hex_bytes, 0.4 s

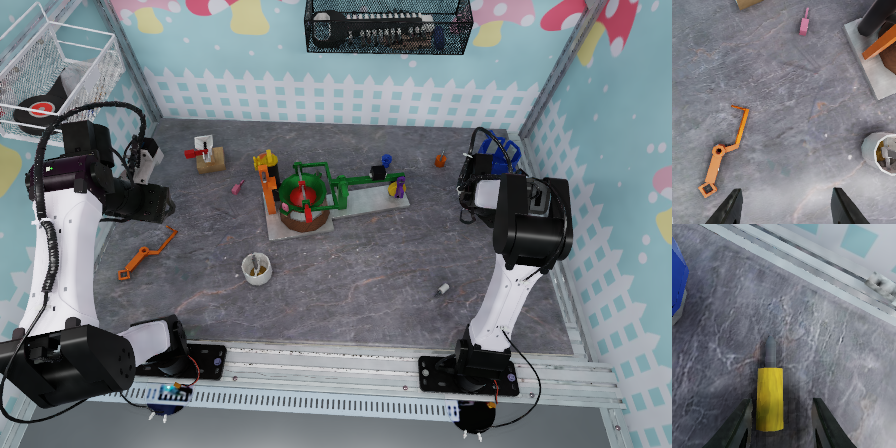R 433 823 597, 63 70 33, 49 -2 -87, 37. L -346 617 453, 10 87 48, 98 -1 -18, 53. Camera 845, 1 83 56, 100 -1 0

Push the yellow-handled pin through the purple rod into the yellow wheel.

7F97FF8107FC7F37F79A98008008008008008006B8
